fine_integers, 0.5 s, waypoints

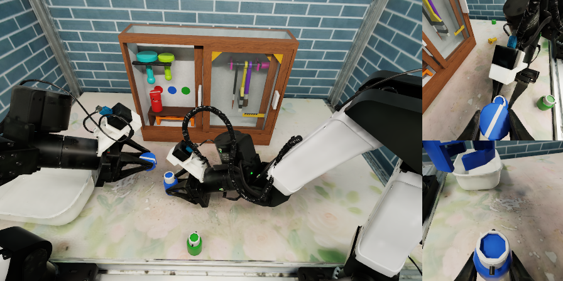R 193 68 86, 13 91 -40, 99 -16 -4, 34. L 185 117 185, 33 -82 -46, -94 -34 -6, 33. Camera -118 -12 522, 74 -2 -68, 1 -100 3
19264,6822,8558,-16564,-13724,-10441,3409,18528,11722,18502,18540,-13519,11879,3313

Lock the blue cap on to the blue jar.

20016,7473,10741,-16091,-13386,-11401,0,19577,9490,18347,18556,-13307,11966,0
